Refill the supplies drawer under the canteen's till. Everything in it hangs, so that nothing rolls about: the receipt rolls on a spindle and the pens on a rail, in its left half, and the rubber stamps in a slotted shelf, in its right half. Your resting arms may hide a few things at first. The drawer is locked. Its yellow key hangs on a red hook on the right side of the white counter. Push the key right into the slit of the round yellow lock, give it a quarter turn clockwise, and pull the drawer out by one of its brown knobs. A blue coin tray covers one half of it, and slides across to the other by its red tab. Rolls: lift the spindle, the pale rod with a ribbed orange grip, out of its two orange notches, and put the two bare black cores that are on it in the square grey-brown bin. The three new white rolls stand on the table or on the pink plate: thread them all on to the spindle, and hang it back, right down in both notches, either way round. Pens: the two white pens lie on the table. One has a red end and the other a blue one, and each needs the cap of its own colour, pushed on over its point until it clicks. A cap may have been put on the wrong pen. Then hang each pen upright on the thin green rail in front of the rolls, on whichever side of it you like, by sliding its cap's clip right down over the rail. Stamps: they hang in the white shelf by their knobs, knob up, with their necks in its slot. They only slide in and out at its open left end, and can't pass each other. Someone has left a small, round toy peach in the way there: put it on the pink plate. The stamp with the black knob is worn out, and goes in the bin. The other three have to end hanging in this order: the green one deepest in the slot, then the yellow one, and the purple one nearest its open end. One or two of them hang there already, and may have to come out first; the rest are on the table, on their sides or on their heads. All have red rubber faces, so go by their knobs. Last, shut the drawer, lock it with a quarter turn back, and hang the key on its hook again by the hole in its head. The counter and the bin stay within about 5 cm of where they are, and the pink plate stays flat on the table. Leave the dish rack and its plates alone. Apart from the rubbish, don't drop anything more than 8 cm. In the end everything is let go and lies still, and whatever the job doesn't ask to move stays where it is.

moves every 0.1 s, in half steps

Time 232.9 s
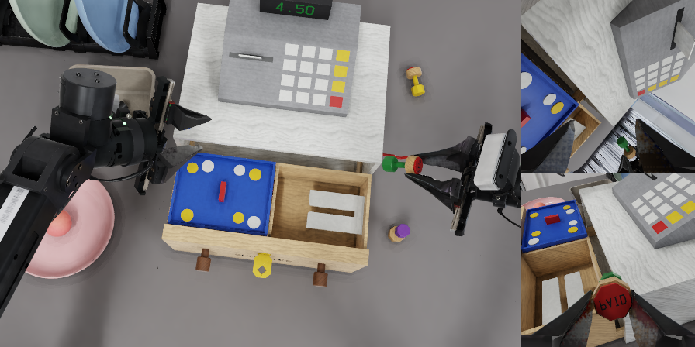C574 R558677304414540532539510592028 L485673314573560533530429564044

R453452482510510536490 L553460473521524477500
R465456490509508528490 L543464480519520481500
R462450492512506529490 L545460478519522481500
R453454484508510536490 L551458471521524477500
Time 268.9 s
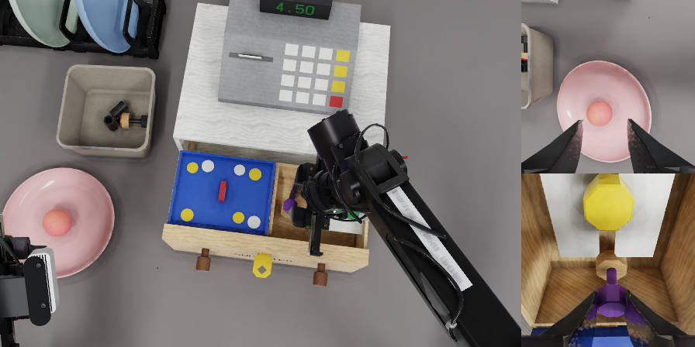C574 R516701293461592504488499401021 L429680270519589540505540409032

R502500506
R500494506
R500492506
R500492504
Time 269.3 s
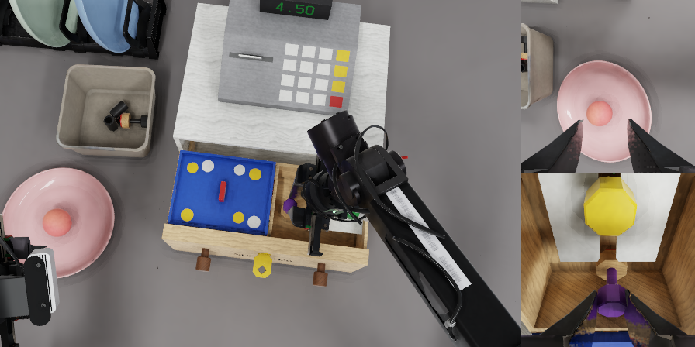C574 R516701294461592504488499401021 L429680270519589540505540409032

R502492504
R502492504
R500492504
R500494502
R500496502
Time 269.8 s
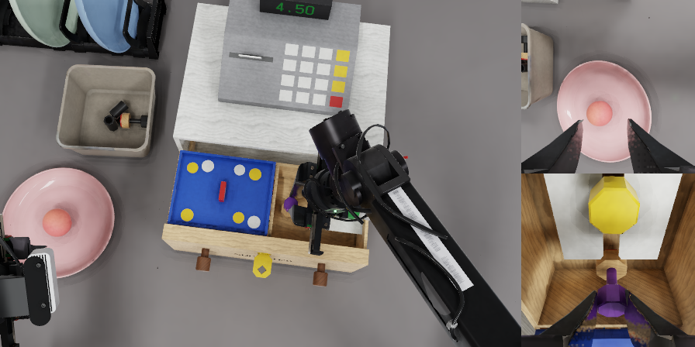C574 R517701294461592505488500401022 L429680270519589540505540409032

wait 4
R512500499500500498490
R522502497498500494490
R530502496498500494490
R532504494
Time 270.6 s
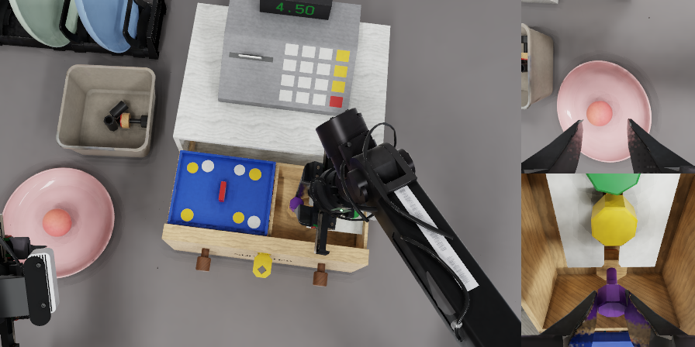C574 R520700294462592505487500401022 L429680270519589540505540409032

R526502497
R520504495
R516506495
R518506495
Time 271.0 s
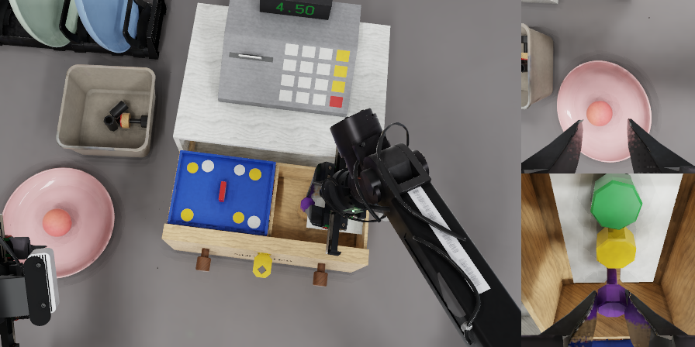C574 R524700294463593505486500401022 L429680270519589540505540409032

R518506497
R516506495
R512506497
R508504498
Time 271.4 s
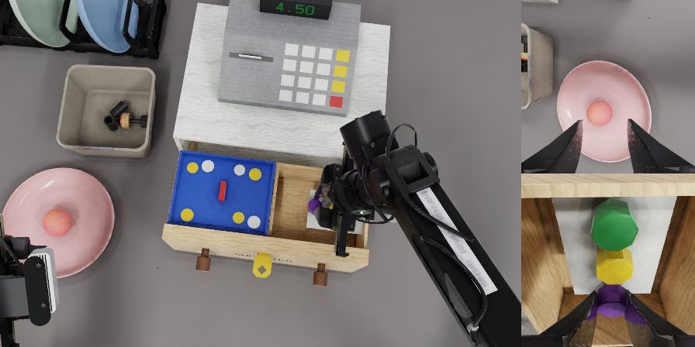C574 R526701293463593504486499401022 L429680270519589540505540409032

R502502498
hold
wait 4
R500506498
R500508500
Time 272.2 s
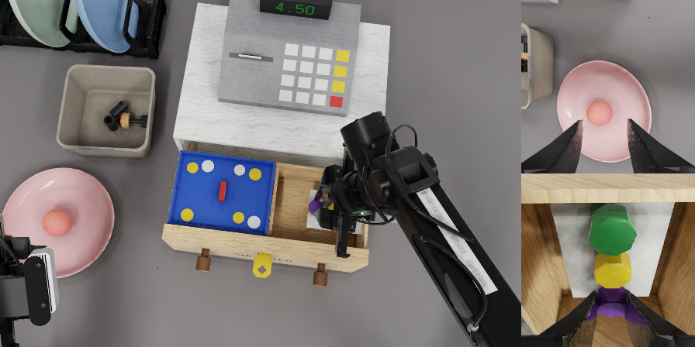C574 R527701293463593504487499401022 L429680270519589540505540409032

R500506502500498498514
R500504500500498498511
R500502502500500500509
hold
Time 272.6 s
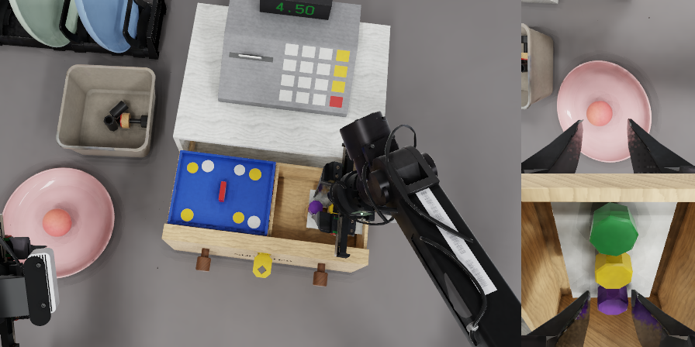C574 R527702293463593504488500401032 L429680270519589540505540409032

R500504502
hold
R514460495502498496500
R528418491504494492500
R521420479509484482500
R506448468515476473500
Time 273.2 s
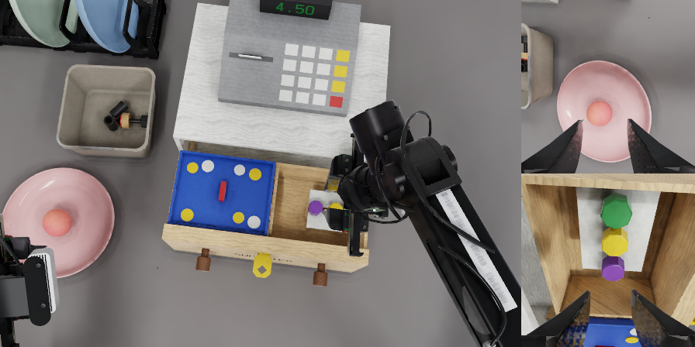C574 R529690292469595507494505400032 L429680270519589540505540409032

R494474460514472469500
R492476464516472469500
R494476466518472469493
R494478466520472469493
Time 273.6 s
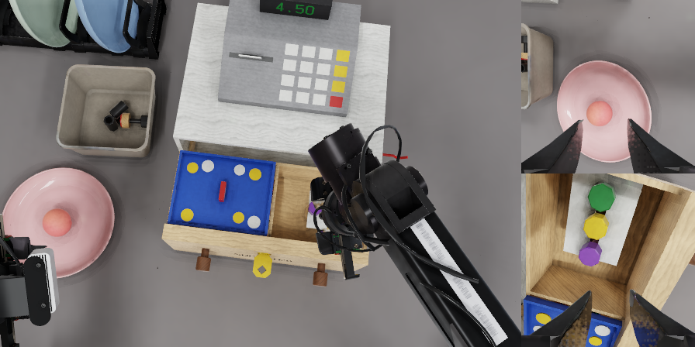C574 R526686285485598512515514402028 L429680270519589540505540409032

R494480466520472469491
R494484466520472469494
R494490464518472469492
R492490464518472469494
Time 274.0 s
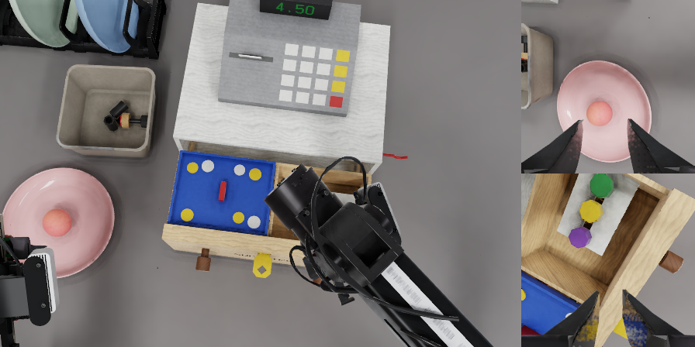C574 R523683277500597522536521409017 L429680270519589540505540409032

R492492464520474469492
R494496464520474469495
R494502468520474469495
R492506470520472469500
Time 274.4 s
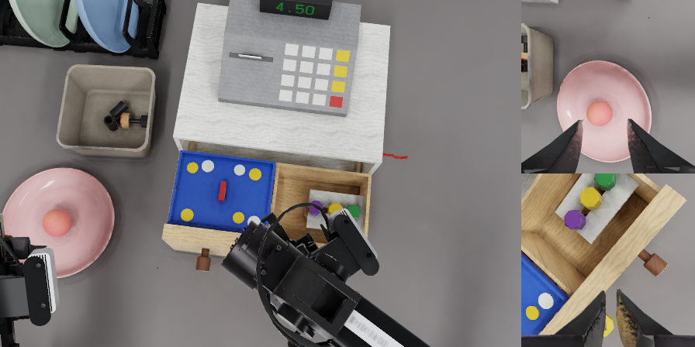C574 R520684270513593534556522420008 L429680270519589540505540409032

R493512474520472469500
R493518478523472471500
R495524488523472471493
R496528494523472471493
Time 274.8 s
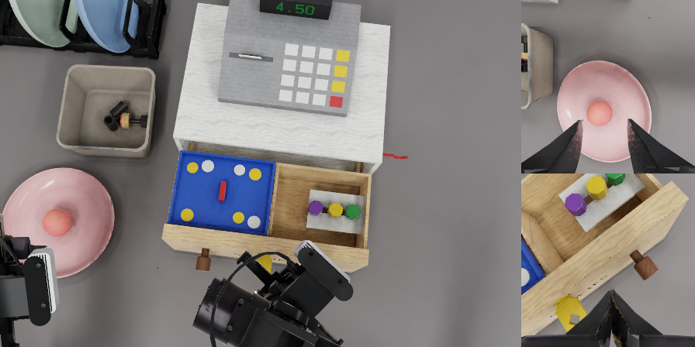C574 R518689265522585548574517435000 L429680270519589540505540409032

R496530500523472471500
R496534504523472471500
R499536510523472471500
R499532514521472473500
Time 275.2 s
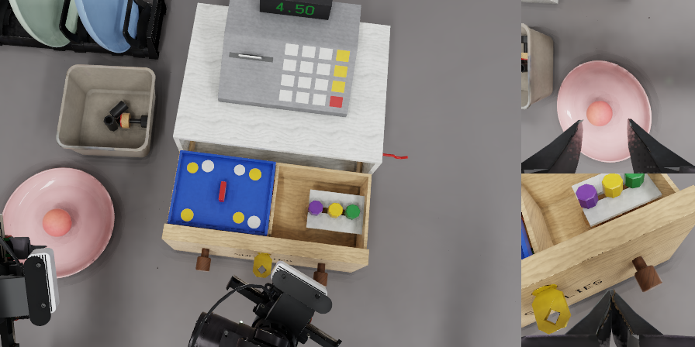C574 R518697265527574561587509451000 L429680270519589540505540409032

R499518512515482481500
R499512516511488487500
R501512518510490491500
R501514518508492492500
